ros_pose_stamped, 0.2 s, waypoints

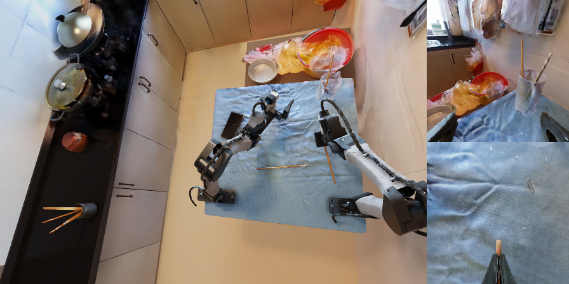R 303 -185 82, 42 10 -90, 20 -98 -1, 4. L 444 -13 198, 81 -59 -2, -59 -81 5, 93. Camera 2 4 1060, 25 30 -92, 8 -95 -29
right_pose: {position: {x: 0.3032, y: -0.1854, z: 0.0824}, orientation: {x: -0.970, y: -0.099, z: -0.222, w: 0.029}}
right_gripper: {position: 0.0042}
left_pose: {position: {x: 0.4437, y: -0.0131, z: 0.1981}, orientation: {x: 0.683, y: -0.205, z: 0.662, w: 0.232}}
left_gripper: {position: 0.0926}

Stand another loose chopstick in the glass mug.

right_pose: {position: {x: 0.3175, y: -0.1906, z: 0.1318}, orientation: {x: -0.954, y: -0.095, z: -0.283, w: 0.024}}
right_gripper: {position: 0.0000}
left_pose: {position: {x: 0.4283, y: 0.0252, z: 0.1878}, orientation: {x: 0.718, y: -0.200, z: 0.632, w: 0.213}}
left_gripper: {position: 0.0932}
